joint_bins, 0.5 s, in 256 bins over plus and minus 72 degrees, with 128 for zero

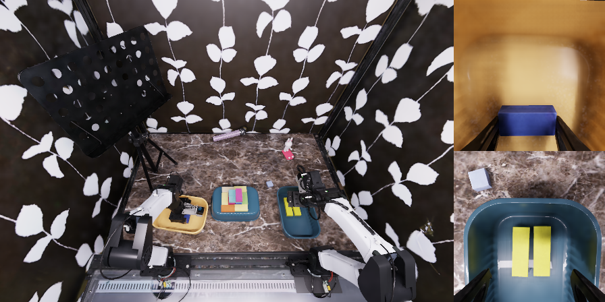R joints 9 66 45 -47 2 9, 248 -270 95, 36 3 -93, 0 -100 -3, 85. L joints -5 81 41 -49 11 92, 204 252 19, -2 -20 -98, -99 13 0, 61. Camera -101 71 899, 62 -2 -78, -1 -100 2

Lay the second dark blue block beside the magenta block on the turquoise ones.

128 128 128 128 128 128 229 128 117 150 96 129 127 137
